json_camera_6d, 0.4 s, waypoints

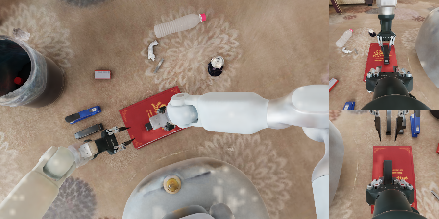R -18 50 1041, -25 17 95, -39 -92 6, 30. L -131 94 973, 64 -22 73, 39 92 -7, 45. Camera 1120, 1 -7 -100
{"right": {"position": [-0.018, 0.050, 1.041], "rotation": [-0.888, 0.355, -0.293, -0.388, -0.920, 0.062], "gripper": 0.030}, "left": {"position": [-0.131, 0.094, 0.973], "rotation": [0.661, -0.327, -0.676, 0.386, 0.920, -0.067], "gripper": 0.045}}

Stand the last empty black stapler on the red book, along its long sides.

{"right": {"position": [-0.017, 0.050, 1.048], "rotation": [-0.889, 0.355, -0.289, -0.388, -0.920, 0.061], "gripper": 0.000}, "left": {"position": [-0.131, 0.094, 0.974], "rotation": [0.660, -0.327, -0.676, 0.387, 0.920, -0.067], "gripper": 0.046}}
